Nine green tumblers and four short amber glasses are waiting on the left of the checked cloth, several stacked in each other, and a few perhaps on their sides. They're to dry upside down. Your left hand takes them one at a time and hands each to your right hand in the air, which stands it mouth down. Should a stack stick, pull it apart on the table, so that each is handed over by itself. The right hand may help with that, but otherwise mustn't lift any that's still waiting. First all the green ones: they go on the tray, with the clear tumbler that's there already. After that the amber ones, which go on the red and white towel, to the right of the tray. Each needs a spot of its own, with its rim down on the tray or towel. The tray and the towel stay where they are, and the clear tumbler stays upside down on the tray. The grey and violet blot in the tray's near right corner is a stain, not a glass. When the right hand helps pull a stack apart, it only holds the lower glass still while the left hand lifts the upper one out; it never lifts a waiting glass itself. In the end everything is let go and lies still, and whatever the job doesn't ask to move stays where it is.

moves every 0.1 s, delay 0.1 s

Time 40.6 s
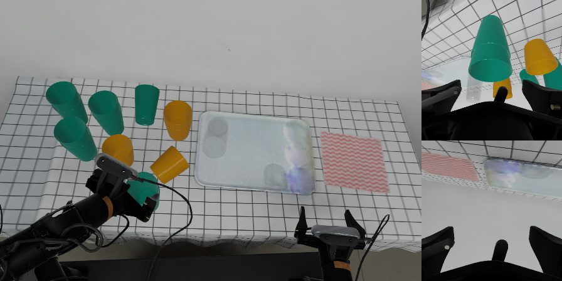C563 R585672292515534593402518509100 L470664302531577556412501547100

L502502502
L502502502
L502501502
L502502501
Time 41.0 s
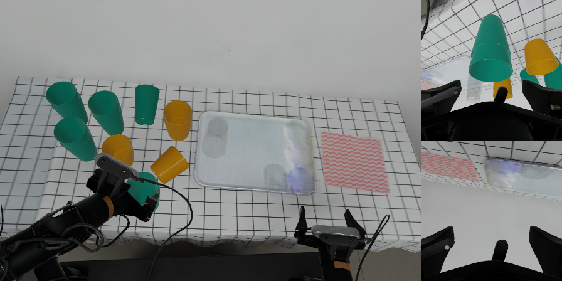C563 R585672292515534593402518509100 L470664302531577556412501547100

L502501501
L502501501
L502501502
L502502502
L502501502
L502501501
L502501501
L501501502
L502501501
L502501501
L502501501
L502501501
L502501501
L502501501
L502501501
L502501501
L502501501
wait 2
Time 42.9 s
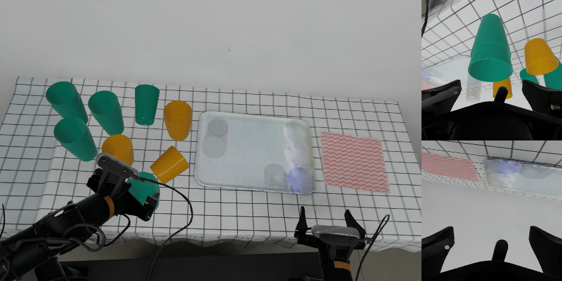C563 R585672292515534593402518509100 L470664302531576556412501547100

hold
hold
L501509501
L502517502499500499500
L502523503
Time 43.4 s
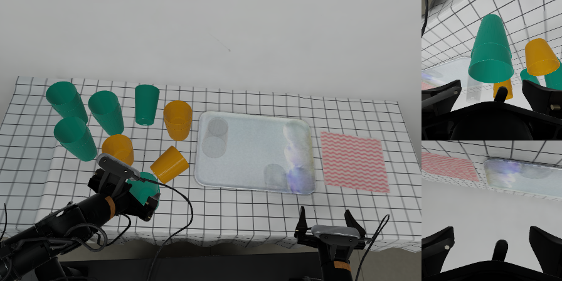C563 R585672292515534593402518509100 L471667302532577556412501548100

L502524505
L501519505
L501515505
L501510504
